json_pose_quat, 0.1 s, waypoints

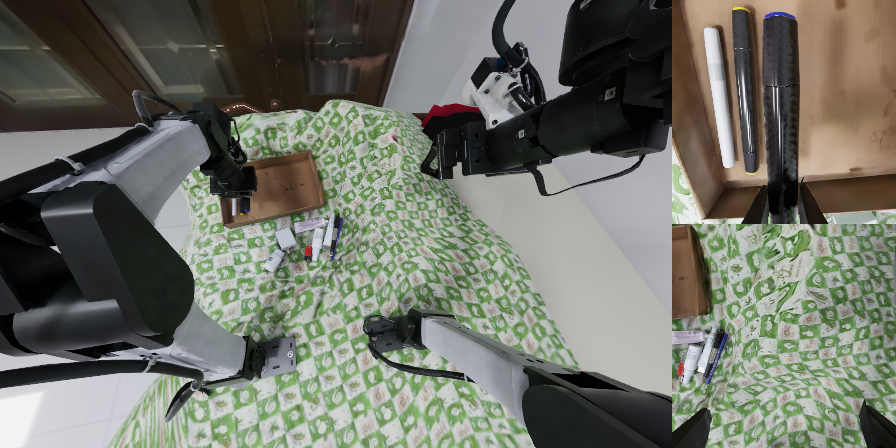R 278 -233 326, 46 1 -89, 0 -100 -1, 92. L 410 192 100, 17 1 -98, 3 -100 -1, 17. Camera 89 17 568, 39 -13 -91, -15 -99 7
{"right": {"position": [0.278, -0.233, 0.326], "rotation": [0.005, -0.972, -0.001, -0.236], "gripper": 0.092}, "left": {"position": [0.410, 0.192, 0.100], "rotation": [0.005, -0.996, -0.013, -0.087], "gripper": 0.017}}

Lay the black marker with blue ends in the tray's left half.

{"right": {"rotation": [0.005, -0.972, -0.001, -0.237]}, "left": {"position": [0.433, 0.205, 0.077], "rotation": [-0.005, -0.996, 0.018, -0.087], "gripper": 0.005}}
